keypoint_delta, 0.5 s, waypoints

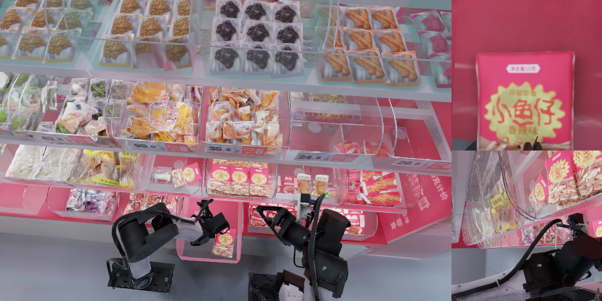R 132 673 240, -69 35 63, 43 90 -4, 91. L -74 1030 320, -7 89 45, 100 8 0, 0. Camera 1065, 2 82 57, 100 -2 0

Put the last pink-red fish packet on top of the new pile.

R500500500498496500502504500 L491486483515498502515500502
